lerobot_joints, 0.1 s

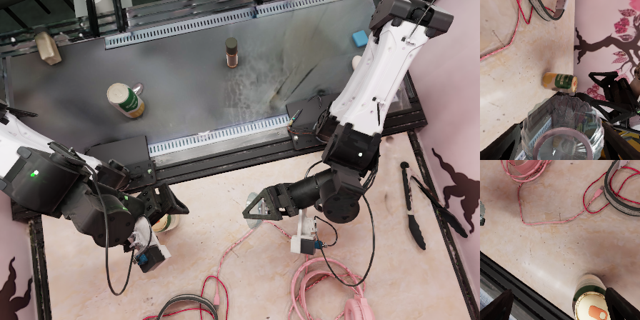R joints 44 45 48 -56 -1 22, 156 -147 192, 42 44 -80, 45 -86 -24, 91. L joints -34 56 31 -7 41 -63, 175 48 181, 15 -90 -41, -2 -42 91, 82. Camera 147 13 761, -16 4 -99, 23 97 0
{"right_j1.pos": 44.4, "right_j2.pos": 45.0, "right_j3.pos": 48.2, "right_j4.pos": -55.9, "right_j5.pos": -1.3, "right_j6.pos": 21.7, "right_grip.pos": 98, "left_j1.pos": -33.8, "left_j2.pos": 56.1, "left_j3.pos": 30.8, "left_j4.pos": -6.9, "left_j5.pos": 41.4, "left_j6.pos": -63.0, "left_grip.pos": 88}

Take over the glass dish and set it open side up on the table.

{"right_j1.pos": 41.5, "right_j2.pos": 39.8, "right_j3.pos": 44.0, "right_j4.pos": -43.3, "right_j5.pos": -9.5, "right_j6.pos": 11.9, "right_grip.pos": 100, "left_j1.pos": -36.4, "left_j2.pos": 54.8, "left_j3.pos": 28.7, "left_j4.pos": 9.6, "left_j5.pos": 41.0, "left_j6.pos": -73.8, "left_grip.pos": 83}
